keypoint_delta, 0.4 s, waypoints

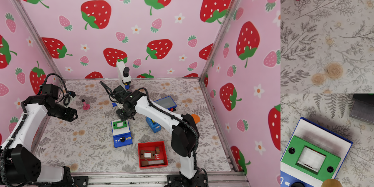R -91 717 442, -25 93 27, 76 1 65, 19. L -388 706 437, 12 94 32, 94 0 -33, 68. Camera 884, 0 77 64, 100 1 0

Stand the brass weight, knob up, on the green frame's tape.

R472514500522503510493502485 L500500500504500498496500502
